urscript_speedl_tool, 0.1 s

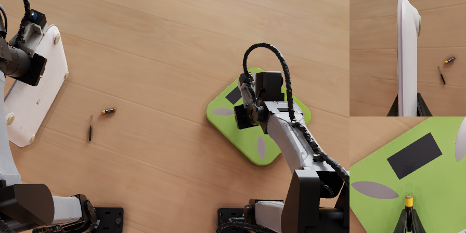R 208 798 313, -9 93 37, 98 0 21, 9. L -333 586 350, -10 89 44, 92 25 -31, 21. Camera 849, 0 93 36, 100 0 0

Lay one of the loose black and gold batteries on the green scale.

speedl(in_tool([-0.007, -0.001, 0.009, 0.00, 0.00, 0.00]), a=5) # right
rq_move(255) # right
speedl(in_tool([0.000, 0.000, 0.000, 0.00, 0.00, 0.00]), a=5) # left
rq_move(255) # left
